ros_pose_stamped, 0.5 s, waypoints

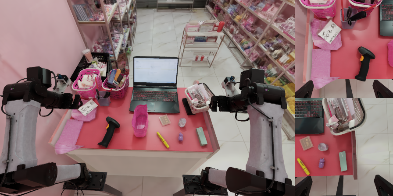R 273 -357 304, 47 1 -88, -3 -100 -3, 95. L 274 355 308, 49 0 -87, 0 -100 0, 95. Camera -96 -34 804, 64 3 -77, 3 -100 -2
right_pose: {position: {x: 0.2728, y: -0.3567, z: 0.3042}, orientation: {x: -0.970, y: 0.016, z: -0.244, w: 0.011}}
right_gripper: {position: 0.0946}
left_pose: {position: {x: 0.2741, y: 0.3547, z: 0.3082}, orientation: {x: -0.968, y: -0.002, z: -0.252, w: 0.002}}
left_gripper: {position: 0.0946}

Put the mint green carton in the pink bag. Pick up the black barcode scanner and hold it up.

right_pose: {position: {x: 0.2675, y: -0.3537, z: 0.2450}, orientation: {x: -0.950, y: 0.027, z: -0.310, w: -0.004}}
right_gripper: {position: 0.0940}
left_pose: {position: {x: 0.2739, y: 0.3215, z: 0.2515}, orientation: {x: -0.964, y: 0.000, z: -0.265, w: 0.002}}
left_gripper: {position: 0.0893}
